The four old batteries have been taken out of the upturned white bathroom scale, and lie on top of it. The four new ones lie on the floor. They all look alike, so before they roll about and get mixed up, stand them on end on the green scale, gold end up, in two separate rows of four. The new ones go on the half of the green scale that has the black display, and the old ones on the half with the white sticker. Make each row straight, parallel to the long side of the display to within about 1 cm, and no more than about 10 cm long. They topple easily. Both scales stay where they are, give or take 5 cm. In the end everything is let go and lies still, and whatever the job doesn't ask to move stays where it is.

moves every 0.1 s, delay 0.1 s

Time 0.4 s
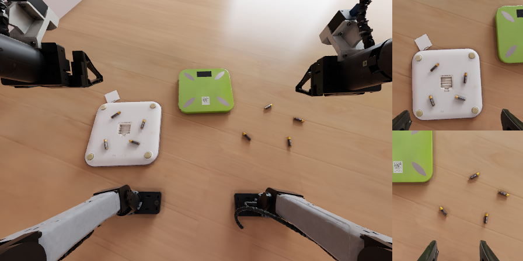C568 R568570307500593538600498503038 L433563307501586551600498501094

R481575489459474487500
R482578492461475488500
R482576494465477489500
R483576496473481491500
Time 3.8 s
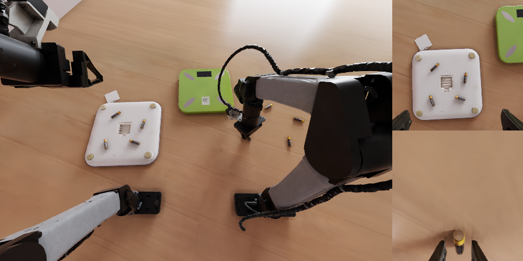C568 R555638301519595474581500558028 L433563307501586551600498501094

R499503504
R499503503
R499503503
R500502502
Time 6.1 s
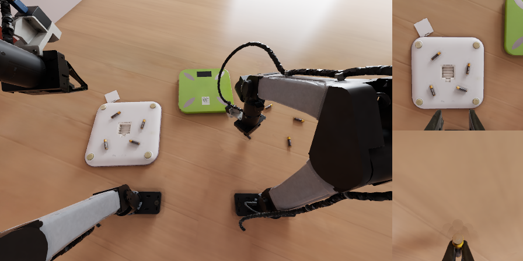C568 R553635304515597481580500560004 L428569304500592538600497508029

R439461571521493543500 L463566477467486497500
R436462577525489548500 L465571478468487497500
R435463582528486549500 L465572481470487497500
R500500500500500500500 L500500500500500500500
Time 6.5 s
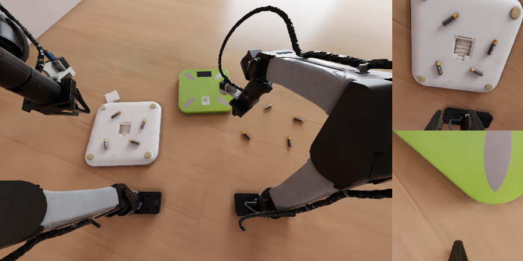C568 R538625324478598500574517565000 L417590298502600504597498524029

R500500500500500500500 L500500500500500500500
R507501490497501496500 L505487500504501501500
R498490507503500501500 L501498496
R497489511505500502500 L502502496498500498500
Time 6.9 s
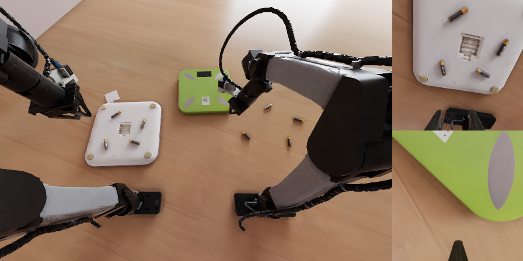C568 R537627324474597498572521566000 L415592299500600502597499525029

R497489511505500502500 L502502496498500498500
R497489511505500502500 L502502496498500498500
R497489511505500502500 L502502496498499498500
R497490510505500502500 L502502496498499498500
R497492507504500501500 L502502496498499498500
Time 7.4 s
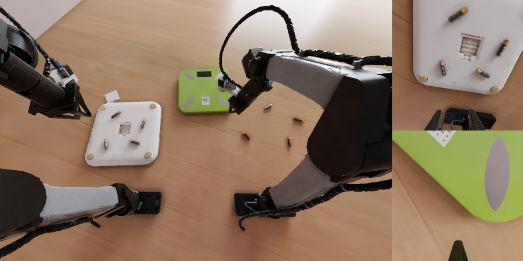C568 R536626325474596499572520566000 L415592299500600503597499525029

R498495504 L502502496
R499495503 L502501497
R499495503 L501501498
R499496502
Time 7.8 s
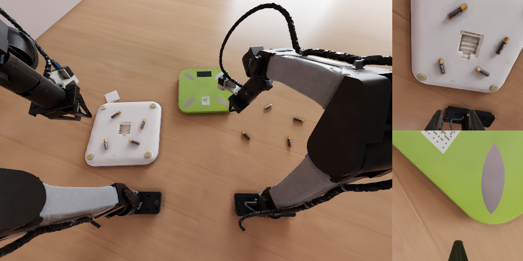C568 R536625326473596501572520566000 L416593298502600501597498525029

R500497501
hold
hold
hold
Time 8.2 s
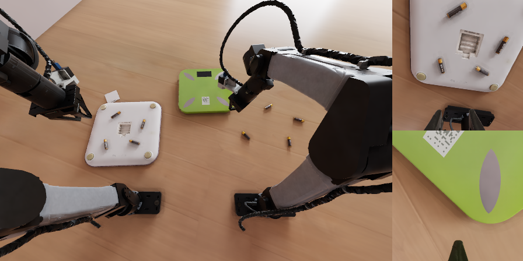C568 R536624327473596502572519567000 L416593297502600501597498526029

hold
R511499486494503492528
R523496473489506484528
R537498457486508475519
R546501447485509469500
R546510443485508469500
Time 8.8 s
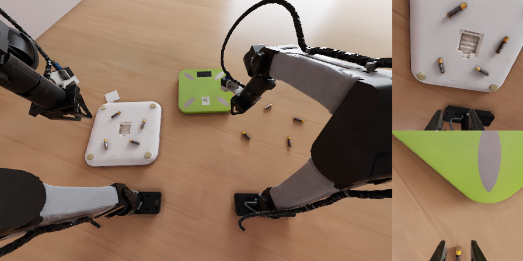C568 R541623321484599498577514562027 L416593297502600501597498526029

R544519442485507471500
R532524454486504478500
R522523464488502485500
R513516478492500490500
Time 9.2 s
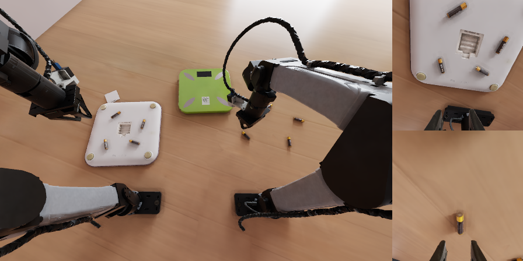C568 R550626308504599487582504557027 L416593297502600501597498526029

R510511485494500493500
R507507491496500494500
R507507492496500495500
R507507491496500495500
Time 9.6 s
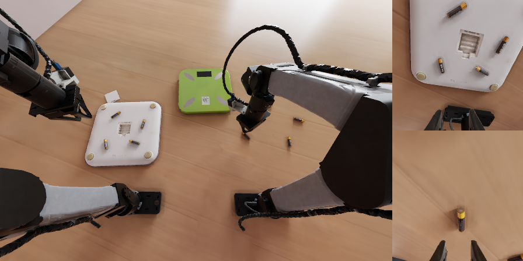C568 R552628304508598484583503556027 L416593297502600501597498526029

R506507491496500495500
R505506492496500496500
R504505494497500497500
R503504496497500498500
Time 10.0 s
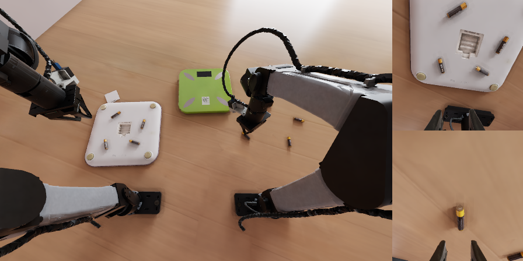C568 R553629303511598483583501556027 L416593297502600501597498526029

R502504496
R500502497
R500500497
R500499498
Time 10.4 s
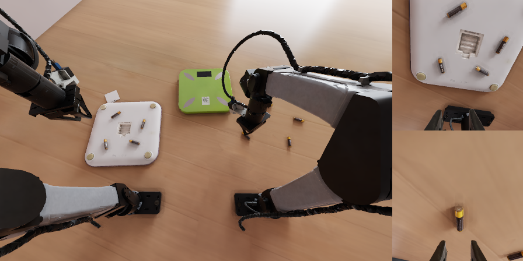C568 R553630303512597481583500556027 L416593297502600501597498526029

R500499498
hold
hold
hold
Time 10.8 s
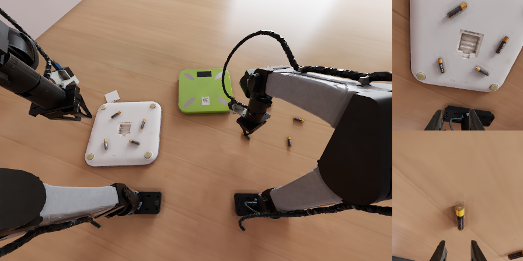C568 R554630302512597480583501556027 L416593297502600501597498526029

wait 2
R499509506503497501500
R499518512505495501500
R500524511504495501500
R500526510503496500500
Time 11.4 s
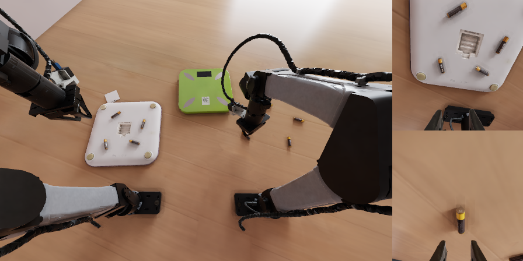C568 R554632302512597480582501557027 L416593297502600501597498526029

R501520506502497500500
R501514503501498500500
R500508504
R500505505
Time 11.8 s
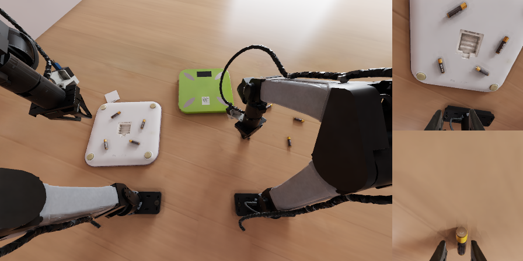C568 R554638302513597479581502558027 L416593297502600501597498526029

R500504505
R500503504
R500503504
R501502503
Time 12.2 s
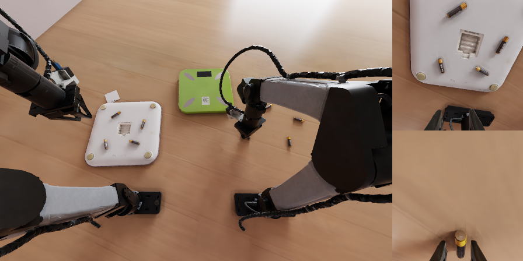C568 R554639302513597480581501558027 L416593297502600501597498526029

R501501502
hold
hold
hold
